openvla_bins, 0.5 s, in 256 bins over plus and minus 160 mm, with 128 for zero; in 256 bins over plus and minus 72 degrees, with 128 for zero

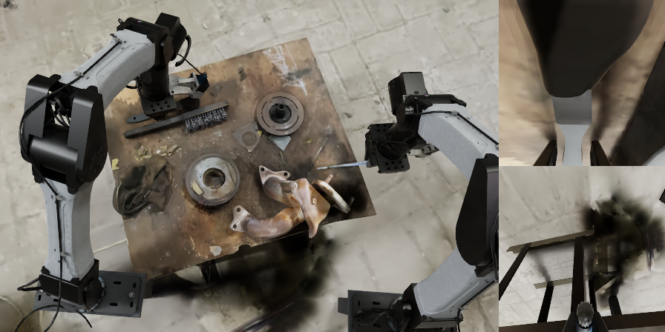R 268 -11 877, -15 32 93, 12 95 -30, 13. L -212 -125 904, -18 37 91, 34 89 -29, 27. Camera 844, 1 -29 -96

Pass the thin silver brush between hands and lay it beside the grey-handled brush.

124 121 108 131 126 126 0 166 127 64 114 148 102 75
